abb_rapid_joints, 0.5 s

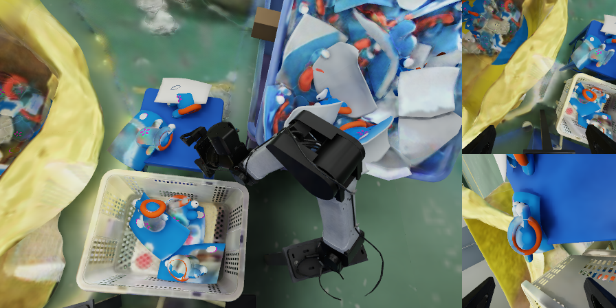R joints 33 125 47 38 -10 92, 374 -57 531, 54 55 -64, -57 -32 -76, 94. L joints 14 77 97 -84 6 10, 274 380 877, 44 0 -90, 3 -100 1, 95. Camera 53 -8 1300, 34 -19 -92, -24 -96 11
T_ROB_R: MoveAbsJ [32.7,125.2,46.7,38.1,-9.7,91.7], vmax, fine, tool0;
T_ROB_R: g_MoveTo 94.2;
T_ROB_L: MoveAbsJ [13.6,77.3,96.8,-83.9,6.0,10.4], vmax, fine, tool0;
T_ROB_L: g_MoveTo 94.6;

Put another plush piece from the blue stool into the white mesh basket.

T_ROB_R: MoveAbsJ [33.5,129.7,52.1,40.9,-10.4,93.2], vmax, fine, tool0;
T_ROB_R: g_MoveTo 94.6;
